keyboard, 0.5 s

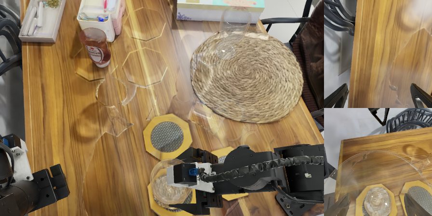R 26 546 67, -85 53 -2, -2 0 100, 82. L -260 564 64, -13 94 30, 93 1 38, 93. Camera 714, 0 92 40, 100 0 0

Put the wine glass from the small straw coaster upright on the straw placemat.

R> d10 f2 w12 e3 x6
